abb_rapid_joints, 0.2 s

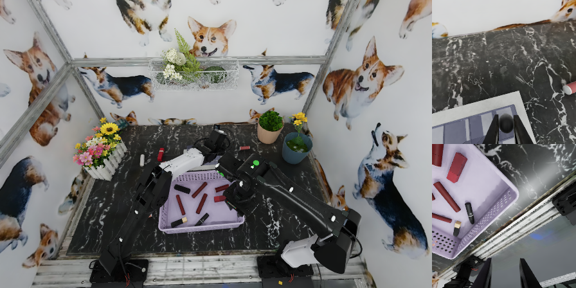R joints 46 79 83 -90 -9 92, 136 -120 214, -7 14 -99, -70 -71 -5, 30. L joints -40 143 120 -19 -21 -19, 535 -66 83, 76 -16 -63, -20 -98 1, 16. Camera -129 -44 889, 64 -2 -77, -3 -100 0
T_ROB_R: MoveAbsJ [45.9,79.2,82.8,-89.6,-8.9,92.4], vmax, fine, tool0;
T_ROB_R: g_MoveTo 29.8;
T_ROB_L: MoveAbsJ [-39.6,142.9,119.6,-18.9,-21.4,-19.1], vmax, fine, tool0;
T_ROB_L: g_MoveTo 16.0;

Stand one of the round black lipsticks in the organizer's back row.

T_ROB_R: g_MoveTo 29.1;
T_ROB_L: MoveAbsJ [-39.6,143.0,120.2,-19.4,-21.4,-19.1], vmax, fine, tool0;
T_ROB_L: g_MoveTo 7.6;
